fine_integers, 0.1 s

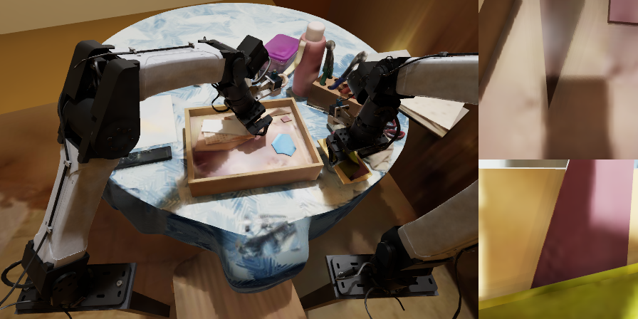R 262 -296 55, 0 0 -100, 24 -97 0, 80. L 396 -66 56, 21 -34 -92, -86 -52 0, 95. Camera -86 -1 547, 58 -4 -81, -4 -100 2
26196,-29638,5531,-31165,-3841,32,8023,39594,-6633,5585,25260,-14258,5198,9460

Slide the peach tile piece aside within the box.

26193,-29636,5517,-31164,-3842,41,3966,39306,-6125,5491,25360,-14196,5053,9460
